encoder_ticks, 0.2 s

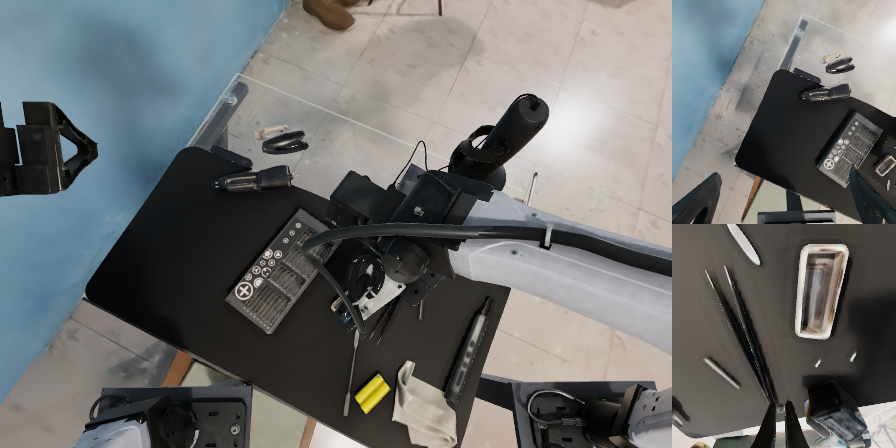R joints 55 115 86 -64 1 -78, 213 -14 57, -2 -4 -100, 73 68 -4, 5. L joints 12 78 100 -84 7 11, 279 348 317, 48 -2 -87, -2 -100 1, 92. Camera 118 85 587, 32 -2 -95, -1 -100 2
2672,3358,3032,1316,2061,1160,5,2183,2931,3184,1089,2131,2175,92

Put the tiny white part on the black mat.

2685,3372,3020,1363,2056,1174,0,2183,2931,3184,1089,2131,2175,92
